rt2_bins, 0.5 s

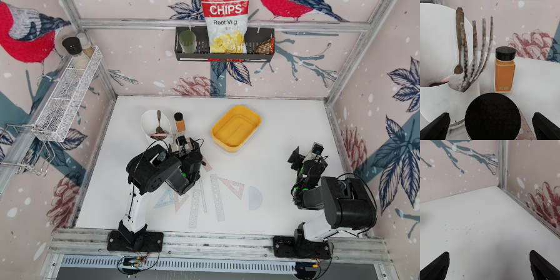R 349 -368 106, 91 -34 -23, -36 -93 -7, 89. L 397 172 78, 92 37 -14, 37 -93 -1, 89. Camera -173 17 969, 55 2 -83, 3 -100 -1

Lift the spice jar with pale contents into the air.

0 128 128 128 128 128 128 0 128 127 128 128 128 127 115
